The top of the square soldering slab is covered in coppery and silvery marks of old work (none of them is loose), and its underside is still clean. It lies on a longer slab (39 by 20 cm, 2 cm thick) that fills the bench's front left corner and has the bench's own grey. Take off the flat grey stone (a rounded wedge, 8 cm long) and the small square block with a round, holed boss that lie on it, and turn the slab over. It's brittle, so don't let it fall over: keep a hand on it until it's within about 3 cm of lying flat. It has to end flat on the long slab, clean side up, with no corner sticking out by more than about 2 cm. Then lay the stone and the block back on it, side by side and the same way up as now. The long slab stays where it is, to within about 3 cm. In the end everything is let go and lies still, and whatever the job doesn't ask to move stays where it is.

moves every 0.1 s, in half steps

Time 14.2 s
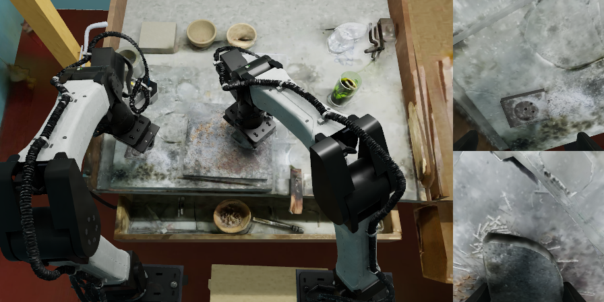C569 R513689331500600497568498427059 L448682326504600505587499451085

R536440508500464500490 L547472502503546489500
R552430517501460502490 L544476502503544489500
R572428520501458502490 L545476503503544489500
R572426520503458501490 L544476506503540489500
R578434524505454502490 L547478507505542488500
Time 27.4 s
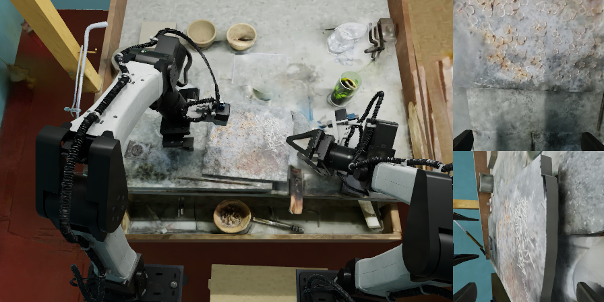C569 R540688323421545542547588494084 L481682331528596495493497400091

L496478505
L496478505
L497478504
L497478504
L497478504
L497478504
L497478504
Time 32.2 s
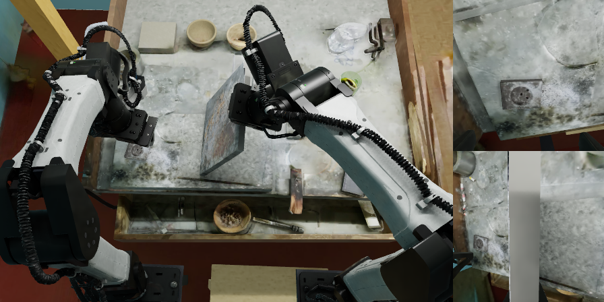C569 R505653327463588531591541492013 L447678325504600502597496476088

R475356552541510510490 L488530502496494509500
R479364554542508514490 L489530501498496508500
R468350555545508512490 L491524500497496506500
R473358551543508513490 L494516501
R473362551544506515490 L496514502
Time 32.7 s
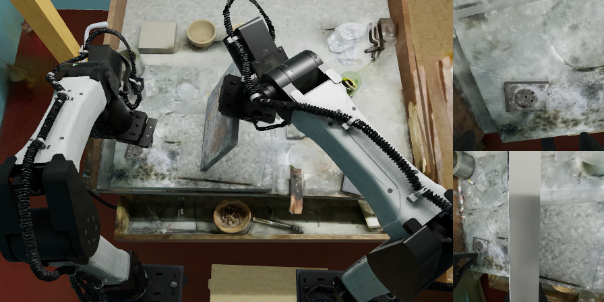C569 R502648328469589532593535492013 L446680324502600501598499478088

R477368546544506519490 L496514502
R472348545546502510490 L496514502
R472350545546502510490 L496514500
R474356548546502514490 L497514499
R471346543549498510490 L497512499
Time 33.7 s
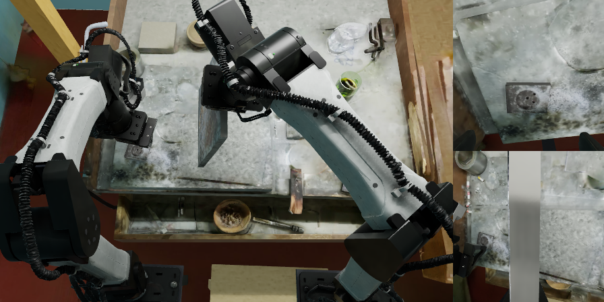C569 R497639328474591532597526504013 L445680325501600502598499479088

R503392514546456493490 L499510498
R506396515547450495490 L500510500
R505396513548446497490 L500506500
R505394518547444500490
R503392519548442504490
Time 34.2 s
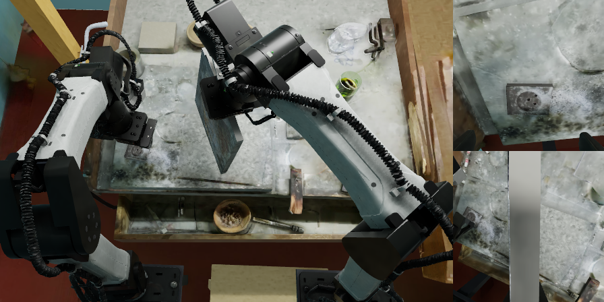C569 R498640325476593527592513536013 L445681325500600501598500479088

R502392521548442504490
R503390528548444506490
R502390533550442505490
R499390537551442507490
R494396544551440507490
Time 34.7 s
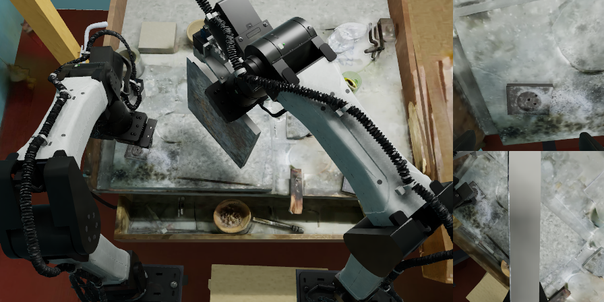C569 R499639325472593524575505566013 L445681325500600501598500479088

R491404548549440508490
R489412551548440506490
R487414552548440506490
R486414555551440507490
R485412558552440508490
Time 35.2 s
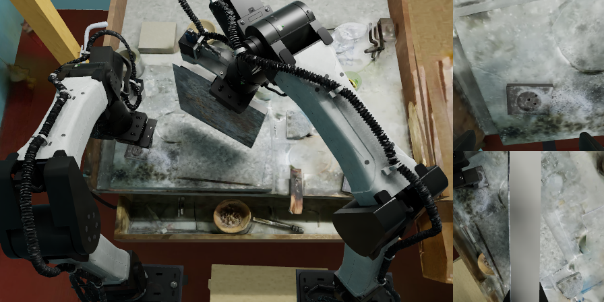C569 R499640330469593521548496588013 L445681325500600501598500479088

R486412564556440511490
R486412567556442511490
R487410568560444511490
R484406572564444514490
R483414557560456515490
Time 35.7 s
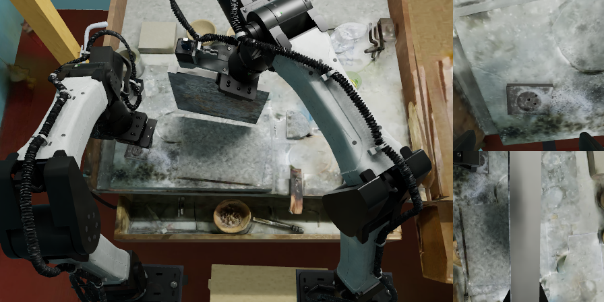C569 R499643337467592520517486597013 L445681325500600501598500479088

R482420546559466516490
R483440532549478515490
R491446516542486514490
R499432507539494513490
R500500500500500500490
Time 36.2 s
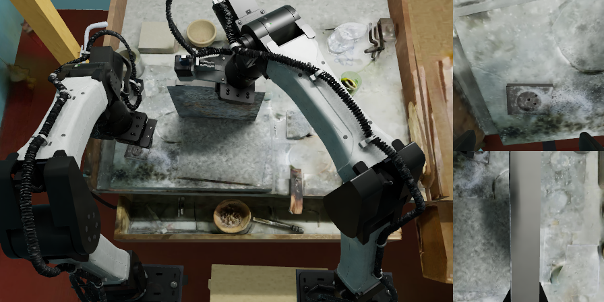C569 R498652338467592519506482598013 L445681325500600501598500479088

R500500500500500500490
R498498508
R500496504
R501496506
R501496506
R496500497505502497490 L501512497
R493506488512504496490 L501524497500496500500
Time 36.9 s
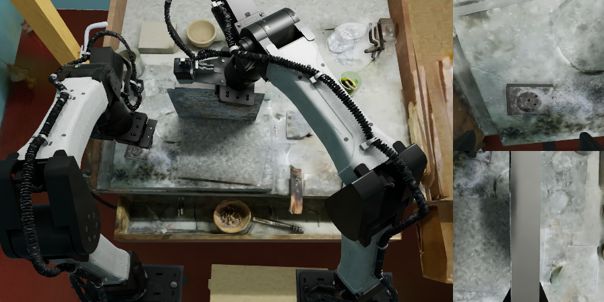C569 R497652338468592520505481598013 L445682324500600500598500479088

R489516467526504493490 L503542496
R491520453538506491490 L503552501502494499500
R489526445547506491490 L502556504
R490530447551506493490 L501552511
R492534450552506495490 L501544515506500499500
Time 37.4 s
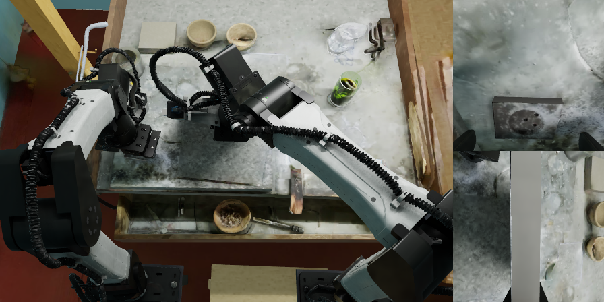C569 R496655326470585544504455589013 L445693322500600498598499482088

R493536454553506497490 L501540515506500499500
R493538461553508497490 L500528513
R493536465554508499490 L501520511
R492536472555508500490 L502520508504500498460
R493534479556508504490 L504520507504500498460
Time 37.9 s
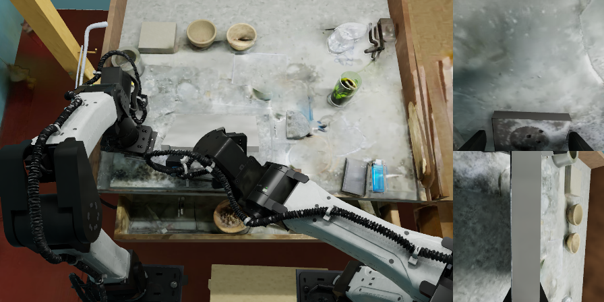C569 R495664314472566570502428569013 L445695323499600499598501482062

R494534485557510506490 L505518504501500497465
R493534490560510506490 L506518503501502497481
R493536495560510506490 L506516503501502497481
R490534498560508506490 L504514503501500497481
R490510510555510514490 L504508503
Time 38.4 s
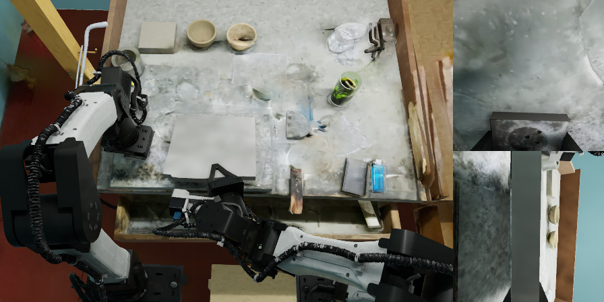C569 R494677305473540588501409541013 L445695323499600500598501482055

R492484518552512520490 L506502503
R495446530545514528490 L506494503
R495416537539518536490 L506486503
R492404545535518536490 L507478505
R493398551531520538490 L508472507
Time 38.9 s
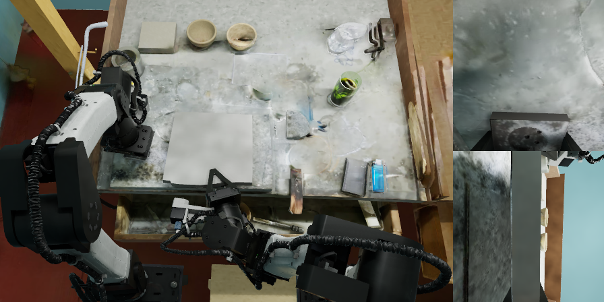C569 R493682305472526592501404528013 L445695323499600500598501482055

R493400558531522538490 L511464508
R492400566529524537490 L513456507
R490398566529524537490 L514450509
R492394561528524540490 L515448508
R495410546527522533490 L514446506
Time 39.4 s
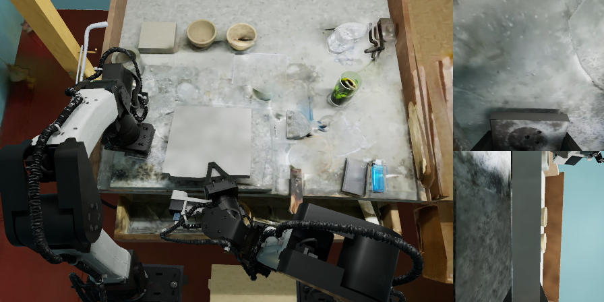C569 R492684310473525593501404526013 L446693323499600498598501482055

R496424536524518528490 L517442507
R499448528517514518504 L517440507505502497490
R504472520510512510500 L519438506505502497490
R509482513498508508514 L519438506507500496490
R514492506485504506511 L520438503507500496490
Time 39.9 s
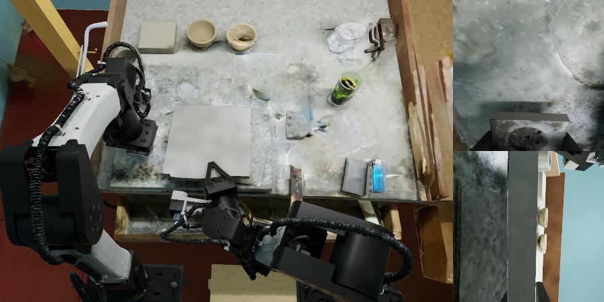C569 R492686310472527592498404528020 L448689323499600497598500482055

R521496498473500505526 L521438505507500496490
R527484495469500510518 L522438504507500496490
R529478491472502511518 L525440505507500496490
R530486488474504507508 L526440502507500496490
R529490482482506505505 L526440502507500496490
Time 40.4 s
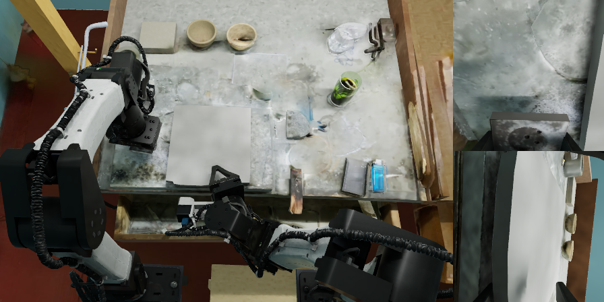C569 R494689305467547582495413548050 L451686324499600497598501482055

R527482483492510506500 L526440502507500496490
R529482478498512505500 L527442504507500496490
R532484474502512504500 L527444504507500496490
R533478464501512502500 L529446503507498496490
R537472462501514502500 L530448500507498496490
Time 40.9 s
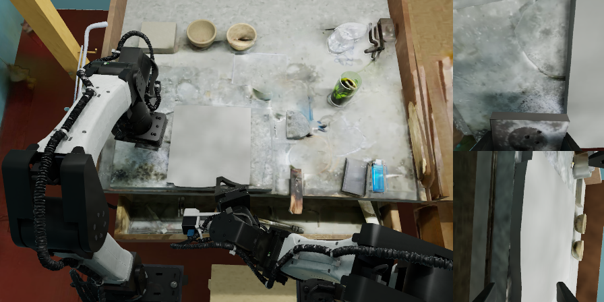C569 R497690298465552578495416554050 L455683324499600497598501481055

R536440474495518503500 L530450500507498496490
R539416484488522504500 L528450501507500496490
R537420496489522501500 L522452504507500496490
R536420512484532504500 L524452503507500496490
R546436523479540502500 L526456502507498496490
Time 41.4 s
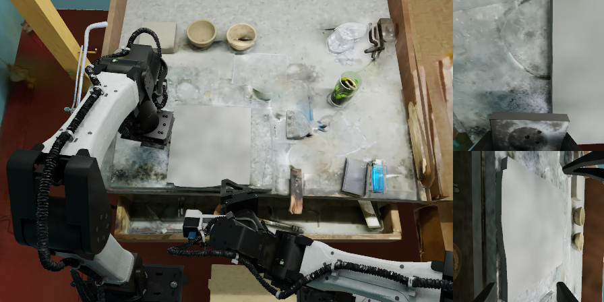C569 R500678294468557575503421561050 L459681324499600497598501482055

R558446537473548505507 L530458502507500496490
R567446548473554510507 L532460501507500496490
R574454554474556511507 L530460502507500496490
R571460553475554513500 L530462502506498494490
R568464552476552515505 L530464505504498495490
